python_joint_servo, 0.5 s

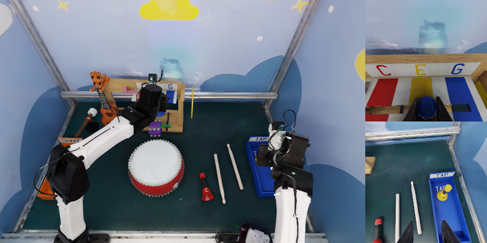R joints -19 51 58 -49 -11 -9, 262 -366 264, 76 -7 -65, -10 -100 0, 36. L joints -34 112 100 -13 -28 -13, 514 41 289, 93 -7 -36, -8 -100 0, 23. Camera -130 -60 893, 64 -1 -77, 0 -100 1
right.servo_j([-0.338, 0.886, 1.012, -0.857, -0.183, -0.162])
right.gripper.move(0.036)
left.servo_j([-0.597, 1.951, 1.749, -0.230, -0.493, -0.220])
left.gripper.move(0.023)

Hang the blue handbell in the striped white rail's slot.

left.servo_j([-0.669, 2.056, 1.912, -0.330, -0.584, -0.275])
left.gripper.move(0.000)
